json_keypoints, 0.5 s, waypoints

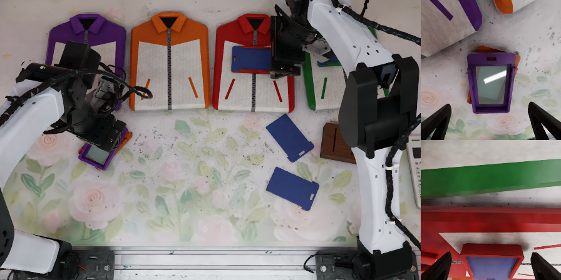R 465 -141 40, 1 22 -98, -100 5 0, 90. L 269 249 70, 0 0 -100, -41 -91 0, 89. Camera 1 -2 872, 30 1 -95, 0 -100 -1
{"right": {"points": [464.1, -167.7, 156.6, 520.1, -144.1, 39.5, 410.6, -138.6, 39.6]}, "left": {"points": [269.1, 248.9, 190.4, 246.6, 199.2, 70.4, 291.7, 298.5, 70.4]}}

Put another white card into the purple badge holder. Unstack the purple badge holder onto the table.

{"right": {"points": [456.0, -174.8, 194.9, 491.8, -149.2, 77.9, 422.0, -150.0, 77.2]}, "left": {"points": [269.0, 248.7, 190.1, 246.5, 198.7, 70.1, 291.8, 298.5, 70.1]}}
